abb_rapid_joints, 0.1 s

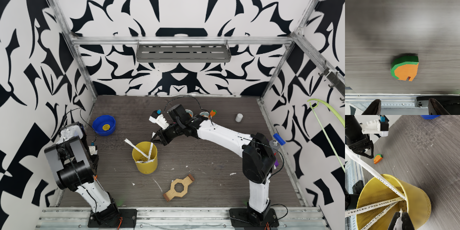R joints 46 112 93 -28 -35 10, 285 133 178, -2 80 -60, 76 -38 -53, 3. L joints 28 99 65 -74 -11 27, 173 438 63, -39 -1 -92, 2 -100 0, 52. Camera -151 59 883, 64 -1 -77, -1 -100 1
T_ROB_R: MoveAbsJ [46.3,112.0,92.5,-28.3,-34.5,10.0], vmax, fine, tool0;
T_ROB_R: g_MoveTo 3.2;
T_ROB_L: MoveAbsJ [28.2,99.4,65.1,-73.9,-10.6,27.4], vmax, fine, tool0;
T_ROB_L: g_MoveTo 51.8;

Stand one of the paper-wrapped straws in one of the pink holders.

T_ROB_R: MoveAbsJ [45.3,112.3,97.5,-36.4,-35.1,8.8], vmax, fine, tool0;
T_ROB_R: g_MoveTo 0.0;
T_ROB_L: g_MoveTo 52.9;
